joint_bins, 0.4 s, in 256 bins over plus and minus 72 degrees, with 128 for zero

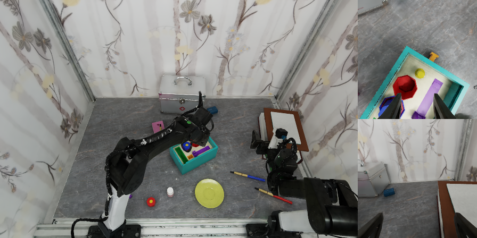R joints -5 79 12 66 -5 5, 359 -323 172, 100 -1 -5, -1 -100 -8, 97. L joints -45 116 96 -39 -3 -16, 368 -41 128, 41 -30 -86, -51 -86 6, 43. Camera -127 59 881, 63 -1 -78, -1 -100 0

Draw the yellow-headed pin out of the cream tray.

128 128 128 128 128 128 255 127 129 127 129 128 128 110
